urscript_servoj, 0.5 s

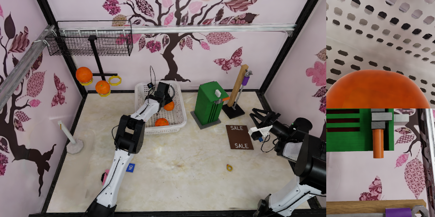R joints -29 98 37 62 -68 -90, 395 -340 208, 77 63 1, -1 1 100, 34. L joints -22 154 133 -27 -14 -46, 631 89 45, 70 -1 -71, 33 -88 34, 89. Camera -139 77 873, 65 -1 -76, -2 -100 -1
servoj([-0.5036, 1.7055, 0.6401, 1.0845, -1.1797, -1.5635]) # right
rq_move(164) # right
servoj([-0.3887, 2.6803, 2.3159, -0.4685, -0.2420, -0.7946]) # left
rq_move(14) # left

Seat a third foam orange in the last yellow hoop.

rq_move(163) # right
servoj([-0.3731, 2.6861, 2.3252, -0.4517, -0.2176, -0.7719]) # left
rq_move(16) # left
